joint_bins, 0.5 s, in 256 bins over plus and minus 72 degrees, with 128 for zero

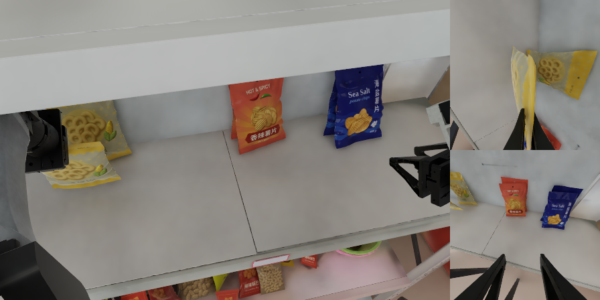R joints -41 50 60 -61 -49 -43, 232 -262 278, 80 30 -52, 35 -94 0, 53. L joints 21 85 85 -61 5 -76, 340 348 232, 49 11 -87, 86 8 50, 9. Camera -63 69 682, 64 -5 -76, -8 -100 0

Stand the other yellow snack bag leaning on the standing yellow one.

128 128 128 128 128 128 147 127 132 132 126 128 124 16
